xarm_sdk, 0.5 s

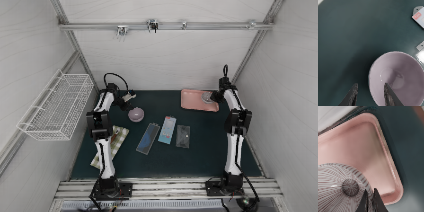R 587 -385 82, 44 -4 -90, -46 -87 -18, 7. L 516 255 99, 26 -56 -79, -86 -50 7, 39. Camera -125 60 886, 63 -1 -77, -1 -100 0
right.set_servo_cartesian([587.1, -385.0, 81.9, -168.5, -23.6, -32.6])
right.set_gripper_position(68)
left.set_servo_cartesian([515.7, 254.9, 98.7, 174.8, -37.9, -56.5])
left.set_gripper_position(354)

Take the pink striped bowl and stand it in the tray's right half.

right.set_servo_cartesian([592.3, -397.3, 65.1, -170.1, -25.6, -34.3])
right.set_gripper_position(0)
left.set_gripper_position(363)
